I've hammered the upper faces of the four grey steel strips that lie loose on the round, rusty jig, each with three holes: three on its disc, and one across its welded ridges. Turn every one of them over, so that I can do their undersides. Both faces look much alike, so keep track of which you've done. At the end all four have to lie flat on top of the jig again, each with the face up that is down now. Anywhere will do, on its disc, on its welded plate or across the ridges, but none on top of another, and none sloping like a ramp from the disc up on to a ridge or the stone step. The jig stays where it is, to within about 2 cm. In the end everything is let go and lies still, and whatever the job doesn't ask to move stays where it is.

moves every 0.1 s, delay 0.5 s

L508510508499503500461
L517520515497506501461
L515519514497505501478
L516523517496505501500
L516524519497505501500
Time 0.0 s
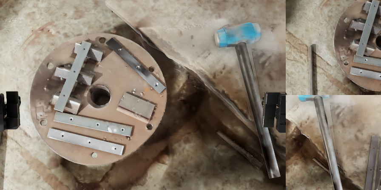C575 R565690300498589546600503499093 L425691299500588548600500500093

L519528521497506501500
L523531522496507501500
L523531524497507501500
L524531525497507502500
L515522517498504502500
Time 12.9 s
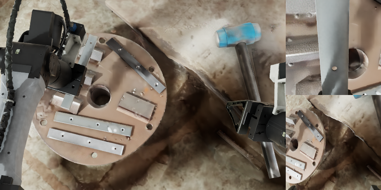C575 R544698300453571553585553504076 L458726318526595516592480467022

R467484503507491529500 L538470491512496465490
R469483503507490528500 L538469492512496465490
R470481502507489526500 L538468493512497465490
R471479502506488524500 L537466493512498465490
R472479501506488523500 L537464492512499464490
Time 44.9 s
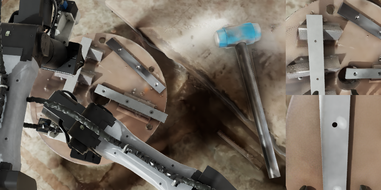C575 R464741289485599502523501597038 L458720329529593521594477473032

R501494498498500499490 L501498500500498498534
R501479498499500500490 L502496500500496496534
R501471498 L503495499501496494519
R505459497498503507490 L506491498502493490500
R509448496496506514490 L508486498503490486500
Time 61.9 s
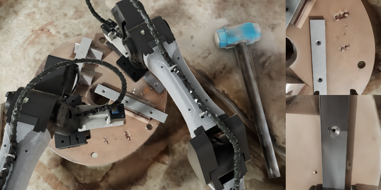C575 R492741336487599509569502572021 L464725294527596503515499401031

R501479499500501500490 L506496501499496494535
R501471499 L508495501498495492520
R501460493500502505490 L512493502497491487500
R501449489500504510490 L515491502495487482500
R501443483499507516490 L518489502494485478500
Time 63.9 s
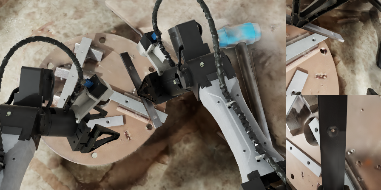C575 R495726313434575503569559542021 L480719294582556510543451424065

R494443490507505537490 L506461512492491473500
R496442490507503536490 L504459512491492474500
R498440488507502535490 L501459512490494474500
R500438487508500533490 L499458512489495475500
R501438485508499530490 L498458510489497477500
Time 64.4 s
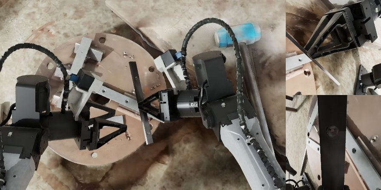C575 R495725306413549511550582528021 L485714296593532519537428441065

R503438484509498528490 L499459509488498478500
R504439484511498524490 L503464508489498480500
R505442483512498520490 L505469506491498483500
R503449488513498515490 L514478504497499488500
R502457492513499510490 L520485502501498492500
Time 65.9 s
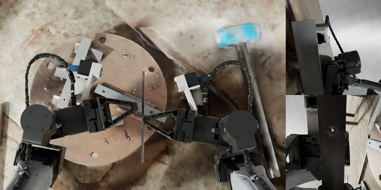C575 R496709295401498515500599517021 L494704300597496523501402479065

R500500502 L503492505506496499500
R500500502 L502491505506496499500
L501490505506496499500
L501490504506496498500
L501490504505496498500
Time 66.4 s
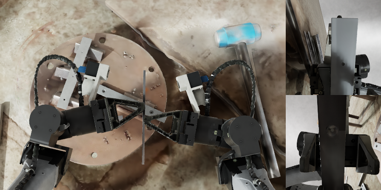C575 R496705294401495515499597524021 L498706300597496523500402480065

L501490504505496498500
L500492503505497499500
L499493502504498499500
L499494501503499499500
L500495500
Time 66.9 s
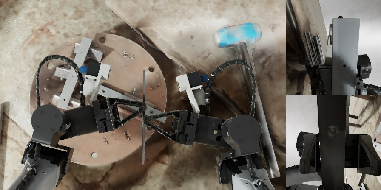C575 R496705294401495515499597524021 L498706300597495524500402479065

L500497500
hold
hold
hold
hold
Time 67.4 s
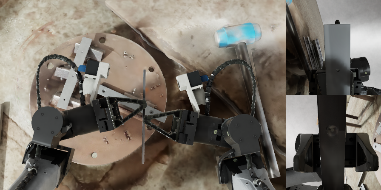C575 R496705295401495515499597524022 L498705301596493527500403476065

L500499499500500500460
L500500499499500500460
L500500499499500500460
L500500499500500500474
L500500500499500500480
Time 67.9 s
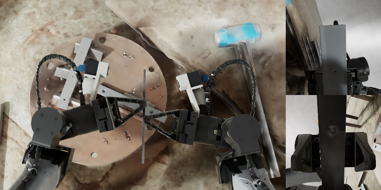C575 R496705295401495515499597524022 L498704302596493527500403475065

L500500500499500500480
L500500499499500500480
R500500500500500500517
R500500500500500500517
R500501500499500500515
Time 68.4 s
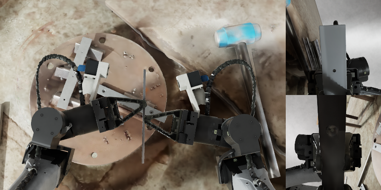C575 R496705295401495515499597524022 L498704301596493527500403475021

R500502500
R500503500
R500503500
R504503500 L495499500
R509503500 L491499500
R515503499498501500500 L492500497504502505490
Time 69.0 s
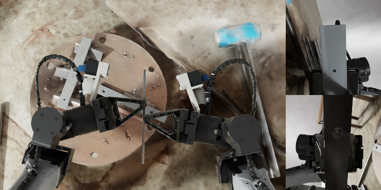C575 R496705295401495515499597525037 L498704301596493527500403476021

R518503495498501499500 L495502494507504510490
R519504492497501498500 L501506490511507516490
R519505490496502497500 L505510490514510520490
R516509492493503496500 L508515489515511523490
R514512494492504495500 L509522486514512524490
R512514496491505495500 L508523481512513525490
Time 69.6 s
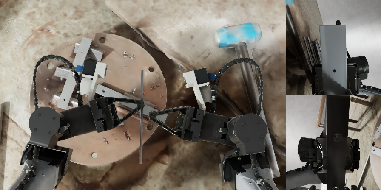C575 R500704297402495520500597526037 L496705301596496527503403475021

R512515498490506495500 L505521479512513526490
R511514500491507494500 L500515480512512526490
R511512503492508494500 L497512479512513526490
R510509504493508493500 L494511478511513527490
R510508505494509492500 L493511478510513527490
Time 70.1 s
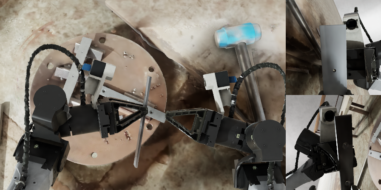C575 R508700296404497527505596527037 L499707297597516517522412457021

R510509504494509491500 L491512479509514527490
R509511504494509491500 L490514480508514527490
R507512503494508490500 L489516483508514526490
R505513503494508489500 L489517485507514526490
R504513502494507487500 L487517488507515526490
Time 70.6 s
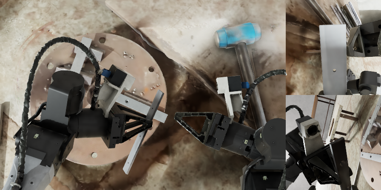C575 R512701296407503537512597522037 L499709293591540511538429441021

R503513502494506486500 L486516491507515526490
R502513500494505485500 L483518494508515526490
R502514498493504485500 L480520495507515526490
R503515497493504484500 L477527498507516525490
R503515496493503483500 L475533502507517525490
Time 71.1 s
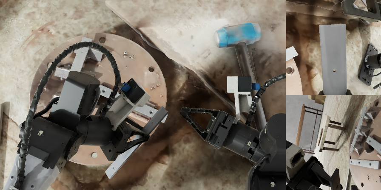C575 R516701299414514548525595518037 L496711287576565506547452425021

R503515495493502482500 L473539504507518525490
R504516495492501482500 L472543505507518525490
R506518495491500481500 L472546504506517523490
R506519494490500481500 L473546505505516521490
R507518492490499481500 L482541505503512514490
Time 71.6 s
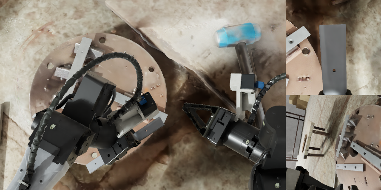C575 R518701300423531555544589512037 L489718287552585505543479412021

R507517490490498482500 L489536504501508509490
R507517490490498482500 L495529502500505505490
R507516490490497483500 L497524501499503502490
R507516490490497485500 L499519501498502501490
R507515490491497486500 L499517500497502501490
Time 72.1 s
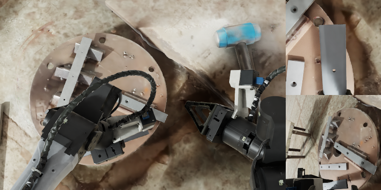C575 R520701301432547556561579507037 L481732288531595506531496405021

R506514489491497488500 L500515499497502501490
R504513489492497490500 L499514498497502501490
R502511490493497493500 L498511497496501501514
R500511491494497496500 L498509497496501502510
R498509492494497497500 L498508496496501502508
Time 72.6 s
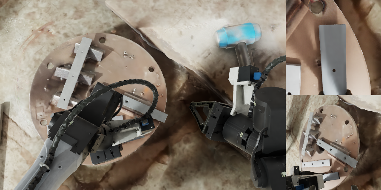C575 R524703301444564552576565501037 L479740290526596508527501404021

R497508493495497498500 L498509495495501502500
R496507494495497499500 L497509495495501502500
R495506493496497500500 L498508495495501502500
R496505494496497500500 L498507495496501501500
R497503496498498500500 L499492496497501501500
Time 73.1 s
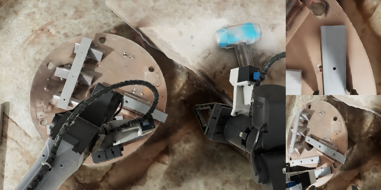C575 R526704299449570550580559499037 L479742290527596509526502404031

R498501498 L500477497
R498500499 L501471499
L497460494500500499540
L492460485499500499540
L488460479499500500522
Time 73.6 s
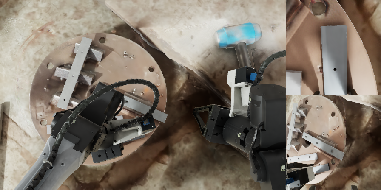C575 R526706298449573547582558498037 L479742290526596508526501403030

L491465482
L487470488501500495500
L484477492500500493500
L483479495500500491500
L489479494501501491500
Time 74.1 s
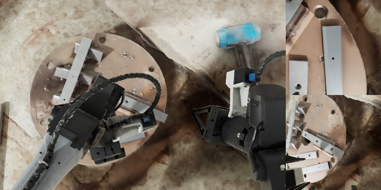C575 R525706298449573546581558499037 L478732289525597506525499403070

L494479494502503491500
L497479494502503491500
L497480496503502491500
L498480496503502492500
L498480496503502492500
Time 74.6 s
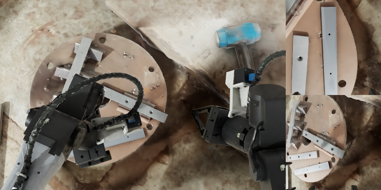C575 R525706298449573546581558499037 L472726287528596505527498404070

L498481496503501492500
L500483496503501493500
L503484496503501495500
L504486496502501495500
L504487497502501496500
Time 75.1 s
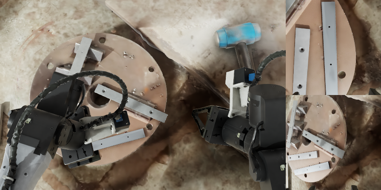C575 R525706298449573546581558499037 L468724287534594505526496403070

L504487497502501496500
L504487498503500496500
L503489498503500496500
L502492498502500497500
L501496499
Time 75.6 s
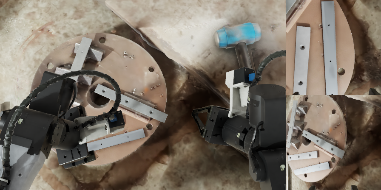C575 R525706298449573546581558499037 L467723287536593504525495403070

hold
hold
hold
hold
hold
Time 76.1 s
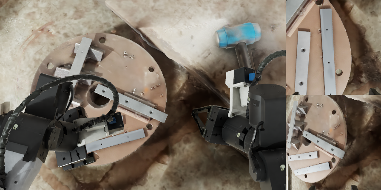C575 R525706298449572546581558499037 L468719286540592507524497403070

hold
hold
hold
hold
hold
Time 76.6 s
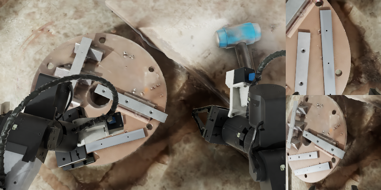C575 R525706298449572546581558499037 L468719286540591507524496403070

hold
hold
hold
hold
hold
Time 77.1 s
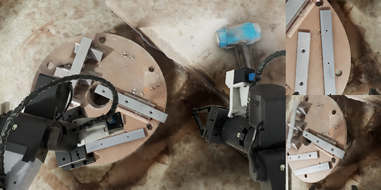C575 R525706298449572546581558499037 L468719286540591507524496403070

hold
hold
hold
hold
hold
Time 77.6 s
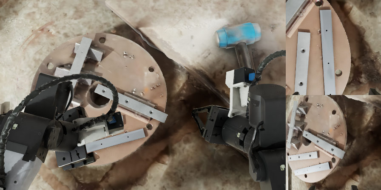C575 R525706298449572546581558499037 L468719286540591506524496403070

done
